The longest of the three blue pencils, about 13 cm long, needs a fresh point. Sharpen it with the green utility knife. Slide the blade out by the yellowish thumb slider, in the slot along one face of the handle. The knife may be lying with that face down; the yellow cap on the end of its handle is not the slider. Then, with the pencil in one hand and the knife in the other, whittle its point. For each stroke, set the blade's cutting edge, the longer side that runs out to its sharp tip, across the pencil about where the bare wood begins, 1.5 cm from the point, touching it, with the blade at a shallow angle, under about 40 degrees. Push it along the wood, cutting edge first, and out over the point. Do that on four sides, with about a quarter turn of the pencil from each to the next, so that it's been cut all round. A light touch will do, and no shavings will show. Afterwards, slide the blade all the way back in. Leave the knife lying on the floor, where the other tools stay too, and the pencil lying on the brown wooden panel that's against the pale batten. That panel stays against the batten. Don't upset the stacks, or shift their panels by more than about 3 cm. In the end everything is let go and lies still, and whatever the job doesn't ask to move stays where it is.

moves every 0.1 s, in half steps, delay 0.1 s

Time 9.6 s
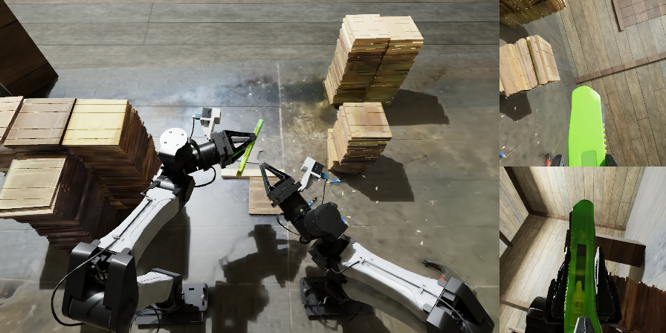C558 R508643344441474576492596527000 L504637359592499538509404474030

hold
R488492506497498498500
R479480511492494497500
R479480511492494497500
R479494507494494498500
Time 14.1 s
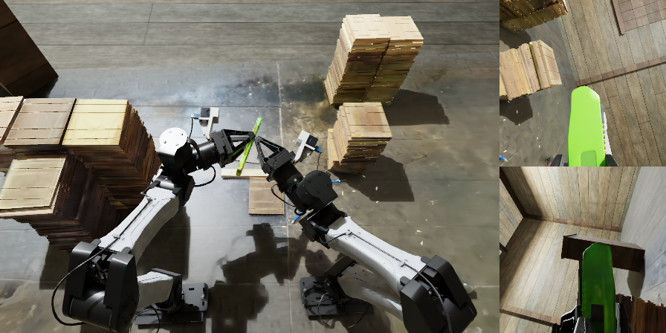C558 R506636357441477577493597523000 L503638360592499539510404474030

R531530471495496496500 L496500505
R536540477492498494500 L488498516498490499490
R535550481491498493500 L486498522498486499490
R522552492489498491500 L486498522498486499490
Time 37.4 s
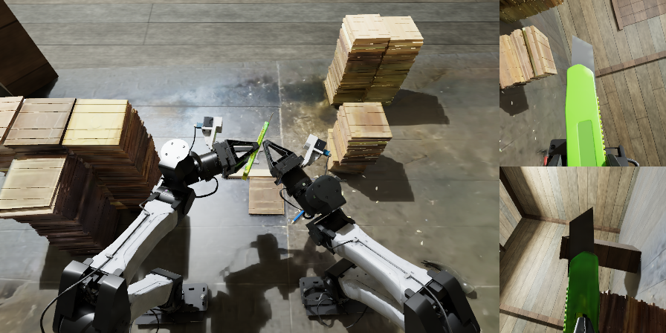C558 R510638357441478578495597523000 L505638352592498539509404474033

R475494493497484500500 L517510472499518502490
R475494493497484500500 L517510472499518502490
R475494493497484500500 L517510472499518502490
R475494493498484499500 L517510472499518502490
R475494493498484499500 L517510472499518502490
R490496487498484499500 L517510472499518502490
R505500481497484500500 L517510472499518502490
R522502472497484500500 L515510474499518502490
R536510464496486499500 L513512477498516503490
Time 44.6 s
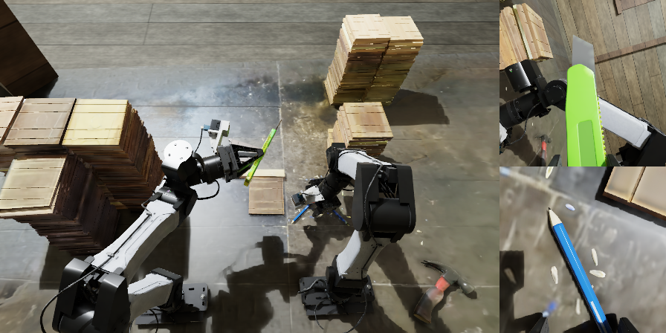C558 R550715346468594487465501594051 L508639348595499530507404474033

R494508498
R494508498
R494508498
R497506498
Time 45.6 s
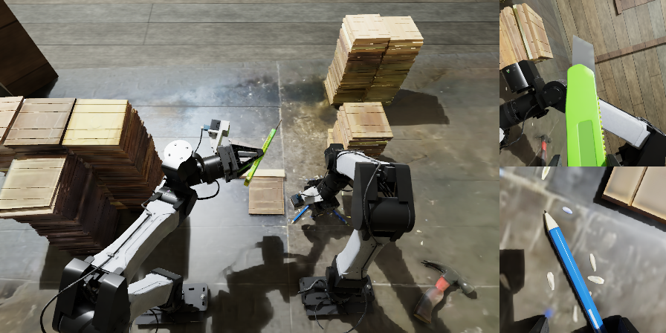C558 R549717346468594487465501594051 L508639348595499530507404474033

R501506498500500500460
R502506497498500499467
R504506498498500499487
R507506498498500496493
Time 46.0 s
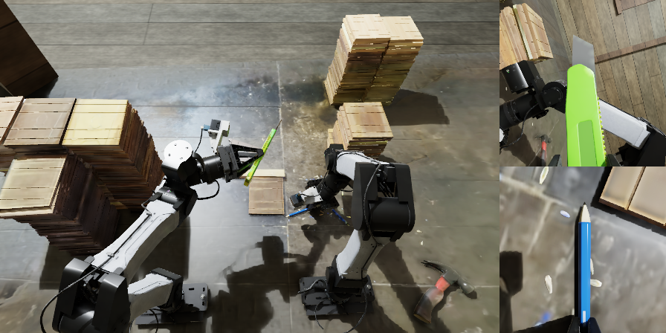C558 R548717346467593488465500594008 L508639348595499530507404474033

R507506498498500496493
R505506497498500496493
R504506498
R504504498
R507504498
R505506497
R504504498
R504504498
R504490498
R505476497
R505458497
R506440499
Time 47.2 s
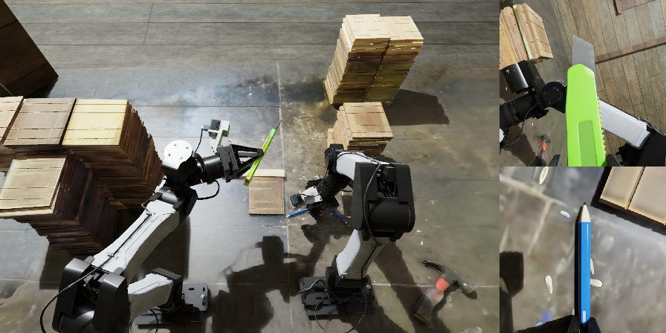C558 R548717346467594487465501594008 L508639348595499530507404474033

R502442504
R502452507
R502466501
R502474501
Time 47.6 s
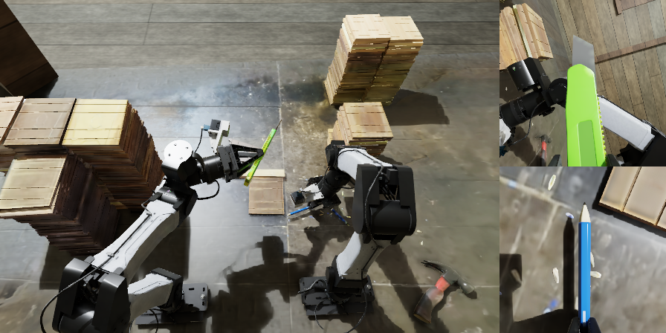C558 R549713346468594486465502594008 L508639348595499530507404474033

R502474504
R501474506
R501476506
R499484504
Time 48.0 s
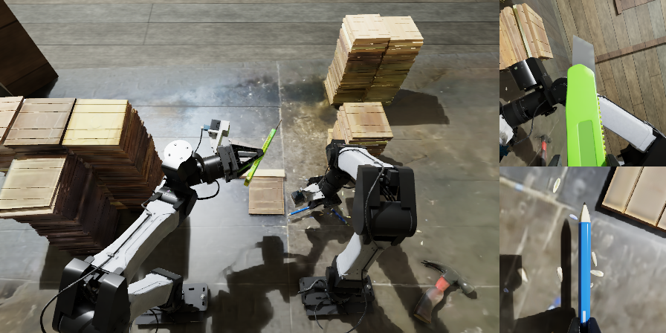C558 R549711345468594485465503594008 L508639348595499530507404474033

R500494500
hold
hold
hold
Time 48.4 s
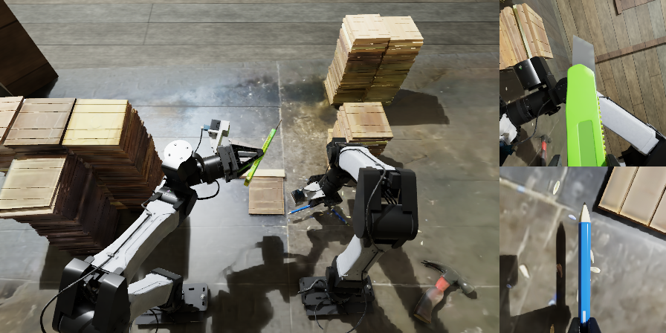C558 R549709346468594487465502594008 L508639348595499530507404474033

hold
R496492502491508505493 L499514507507502508490
R490484503483518509493 L499530512513502515490
R480472502468534518493 L497552520522508527490
R471468495453546524493 L493562525531512535490
R466462489443554531493 L492562524540518536490
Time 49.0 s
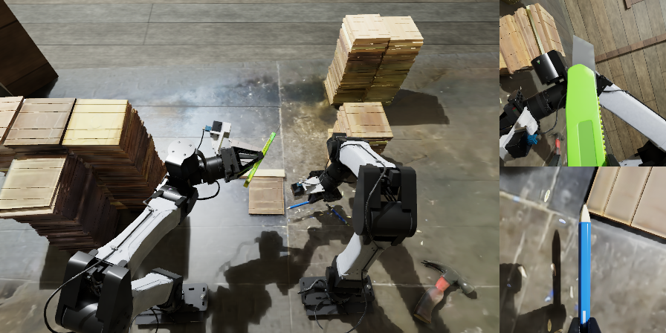C558 R548706348465592484472506596008 L508645350596506529515406470033

R464456487439560533493 L490560515544524534490
R461452485437562535493 L489558507547528531490
R458450485434564535493 L490556503546530529490
R459450488433564537493 L488552499546534523490
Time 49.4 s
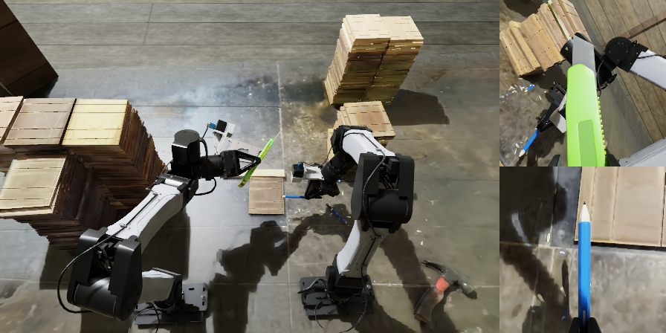C558 R544699349449582474495527596008 L506657355595519523528417452033

R462450490432566535493 L485548496544536519490
R462448493430566537493 L483540492543536513490
R464448494430566537493 L483536489542536508490
R465450496426568539493 L484530485544536502490
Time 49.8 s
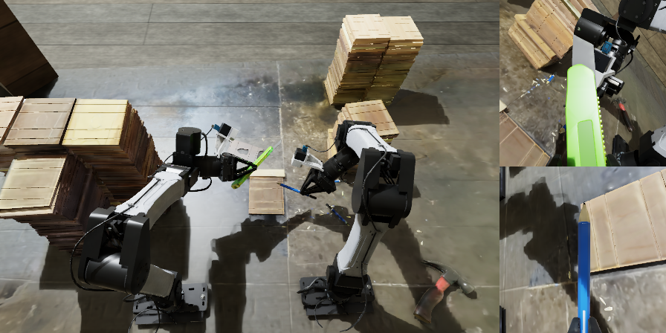C558 R539693349434569473513547587008 L504666356595526515529429436033

R467450494424568539493 L484526485542536498490
R468452493421568540493 L483520486543534493490
R471452492420570541493 L484514488543534488490
R471452492417570542493 L492518491542530485490
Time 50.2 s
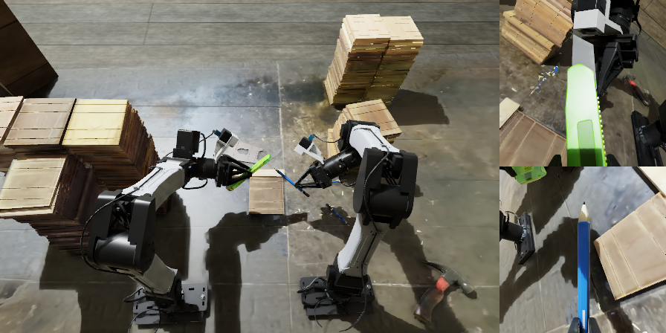C558 R534684350416551480528571564008 L500674356596527505520447418033

R473450499420570541493 L502522494540528481490
R472446513440560534493 L516518495529522482490
R476446517454554530493 L526512500518514484490
R486458522472542523493 L526506503511510486490
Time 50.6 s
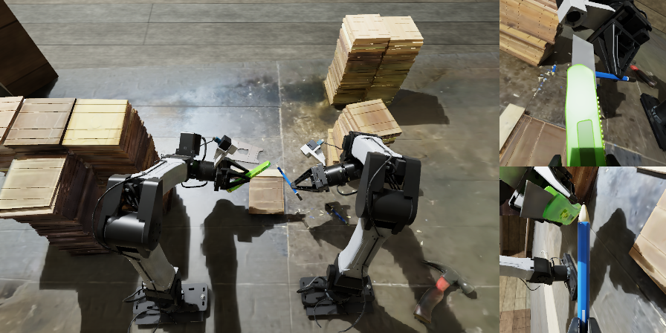C558 R530678348406533492530593523008 L500680357597524500509461409033

R491472521480532520493 L527506498504508488490
R494484521488520516493 L521506499500508490490
R498492516493514512493 L516504495496506492490
R499496512498510509493 L511500493495506493490
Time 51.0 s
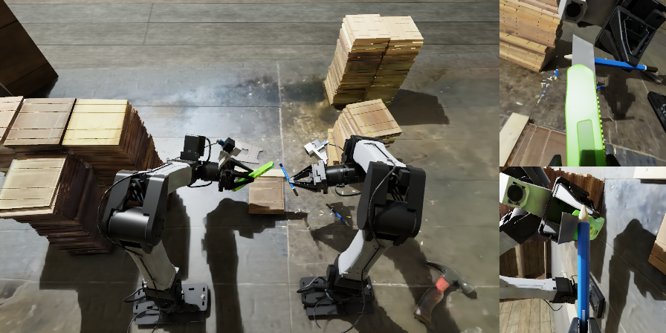C558 R529675349404527501527596508008 L503683358598522500507466406033

R500496510501508508493 L509498489493506492490
R498496509504506508493 L507498488492506494490
R499496507505504507493 L507498488492506494490
R501496506505504507493 L507498488492506494490
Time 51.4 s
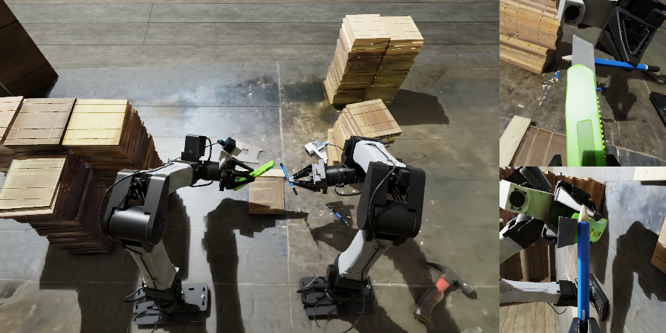C558 R528674350403525503525597506008 L503683359598521500507468406033

R501498506505502504493 L505498487491506493490
R500498503 L505498487491504495490
L503500490492504497490
L502500494
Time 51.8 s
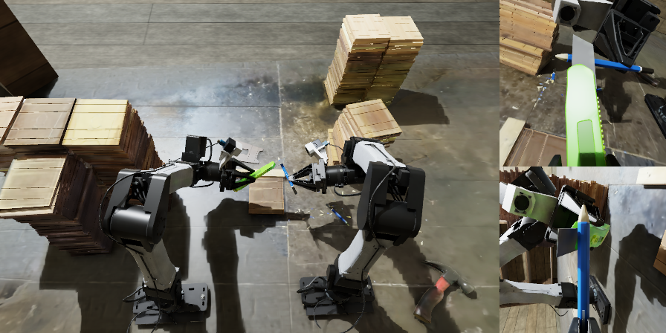C558 R528674350403523504524597506008 L504683357598519498504465406033

hold
hold
hold
hold
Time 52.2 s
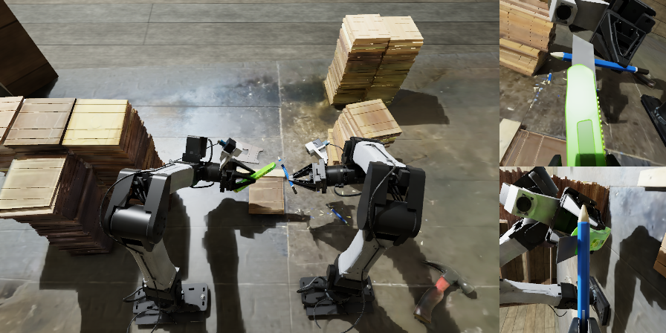C558 R528674350403523504523597508008 L504682357598518496503464407033

hold
hold
hold
L499502504
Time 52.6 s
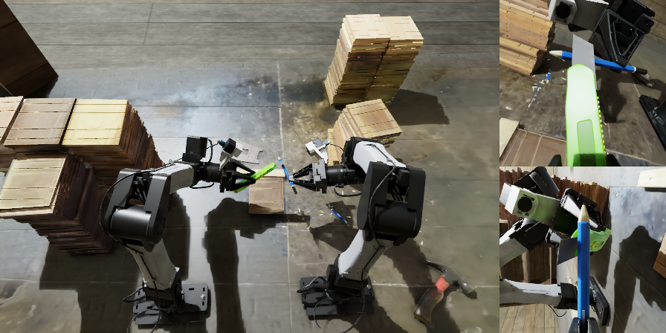C558 R528674350403523504523597508008 L504682356598518496503463407033

L494496508
L489488511
L490490510
L492494507
L493498505
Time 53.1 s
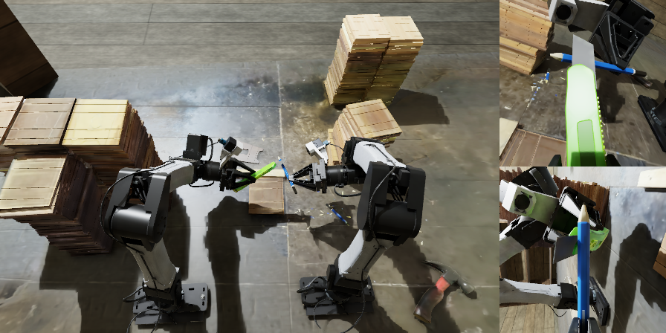C558 R528674350403523504523597508008 L504682357598519495502462408033

L494498508
L494498508506498499490
L494498508506498499490
L494496508506498499490
L494496508506498499490
L494498508506498499490
L497498508506498499490
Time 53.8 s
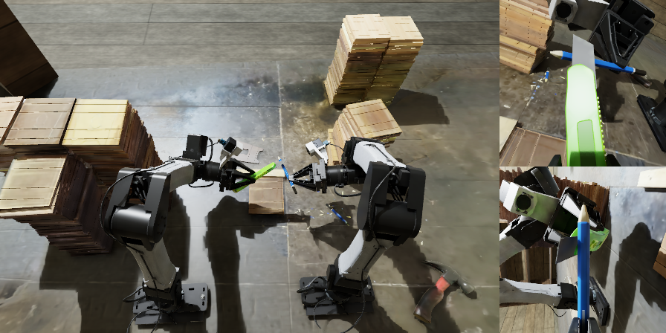C558 R528674350403523504523597508008 L504682357598519495503461408033

L498496506
L499498504
hold
hold
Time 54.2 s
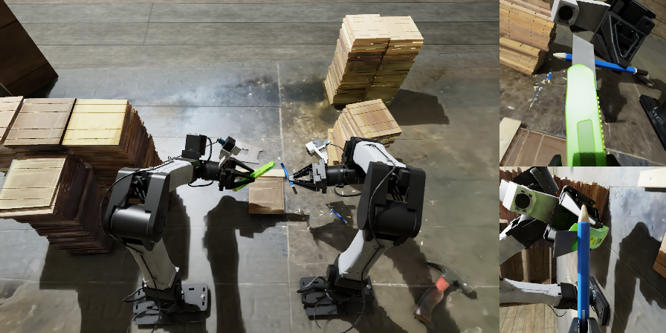C558 R528674350403523504523597508008 L503682357598518496503463407033

hold
hold
hold
L503506500
L504512501
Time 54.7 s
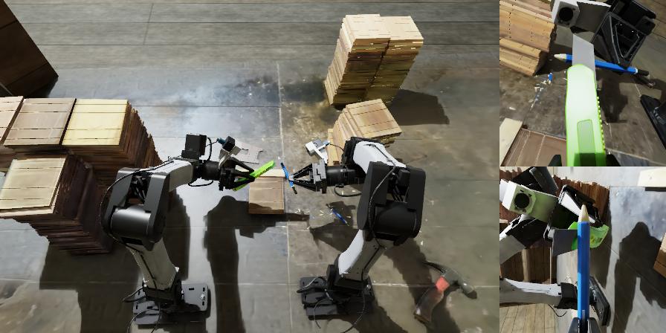C558 R528674350403523504523597508008 L503682358598518496503464407033

L504516501
L504522498
L505524497
L507524495
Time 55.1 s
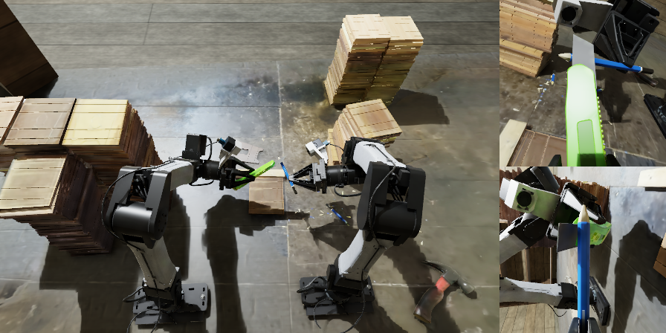C558 R528674350403523504523597508008 L504683359598518497503466406033

L505522494492500501490
L503520492490500503490
L500512500492498501490
L495504509494498501490
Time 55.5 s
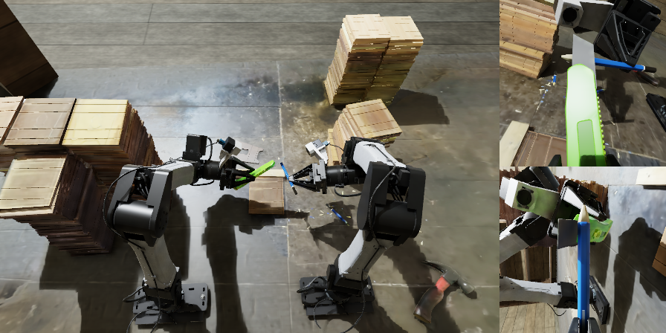C558 R528674350403524504524597507008 L504683359598517497503468405033

L496506512
L498506516
L498508516
L498508516
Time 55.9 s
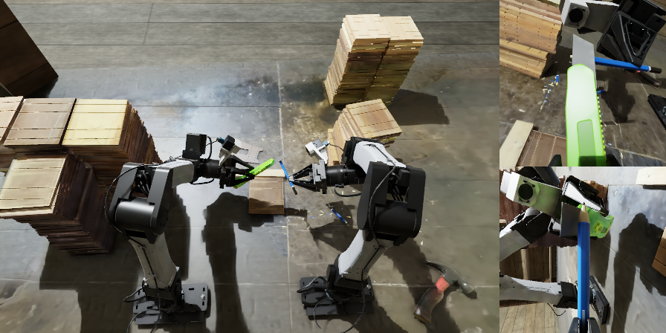C558 R528674350403524504524597507008 L503684362599517497503467406033

L496508515
L496506515
L496502512
L496500512
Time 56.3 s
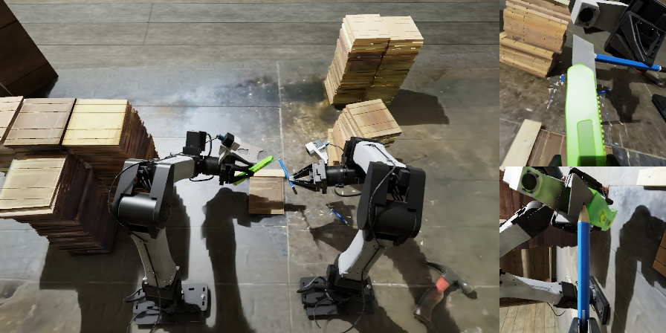C558 R528674350403523504524597508008 L503685364599517498503467406033

L494500511
L494500511
L492498507494502501490
L491492505492502501490
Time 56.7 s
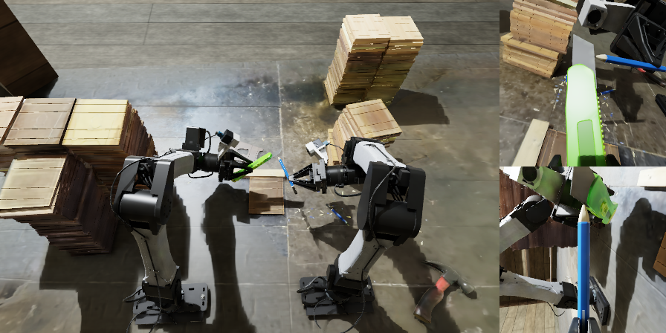C558 R528674350403523504523597508008 L502685367598518498504467406033

L488484496492502501490
L485478486492502501490
R501500498502500491493 L487478472490502500490
R501500496505500481493 L489472466493502499490
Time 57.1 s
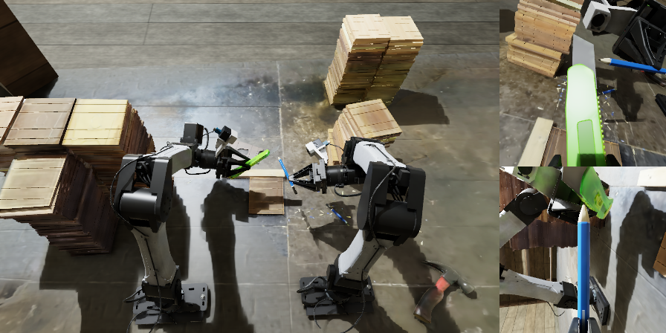C558 R528674350403523504523597508008 L500684369598519498505466406033

R500502490513500457493 L491464460
R502506484519500436493 L492456458
R502514481522502420493 L493458454
R510524487521506415493 L495466451
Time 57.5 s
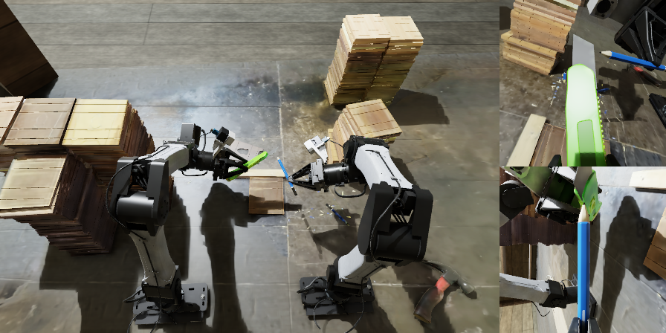C558 R527670347408539506539590518008 L498681366598520498505465406033

R516534495519512411493 L501476447495502496490
R523538500519516408493 L505480448
R526534505523518409493 L509482449
R530526511527518410493 L513480454
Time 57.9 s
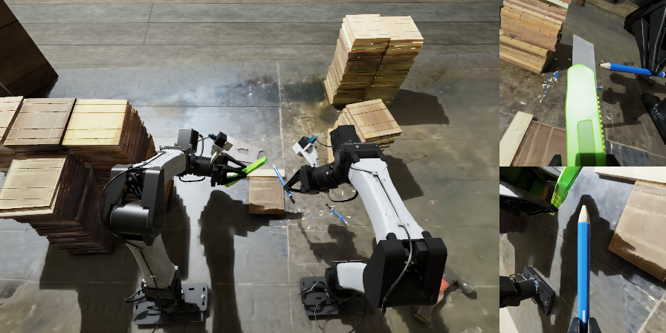C558 R525672341430571509570565529008 L498680359598520498505464407033

R533516523532520411493 L516480457
R534506534536522411493 L520482458
R535498543539522414493 L522490462
R538494542541524415493 L523498467
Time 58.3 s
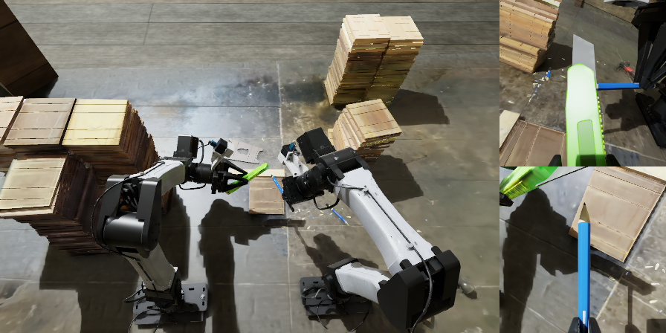C558 R525675337464592516588528538008 L499679353598519498505463407033

R537494544539524424493 L520504480
R535494543537522433493 L520504490
R535490543535522449493 L515500497
R529484541531520463493 L512498497
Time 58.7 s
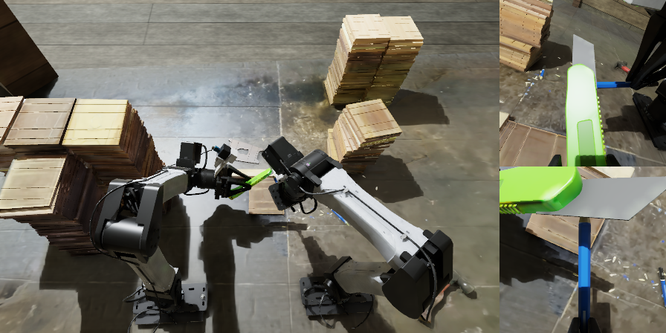C558 R526676338498596527591491540008 L501681351598518497504463407033

R522480537527518478493 L509500495
R514480534523514487493 L509500492
R508482532521512493493 L507502491
R504482531518510496493 L507502488
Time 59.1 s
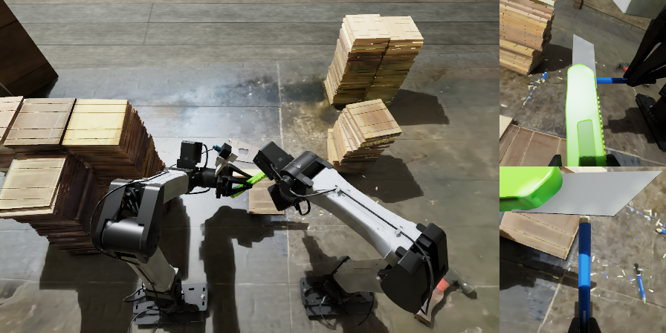C558 R529676339509594532591479536008 L502681352598518498504465406033

R502484530517510498493 L506502489
R500486526514508498493 L506500489
R499492517511506499493 L502498494
R497494513507502501493 L501496496
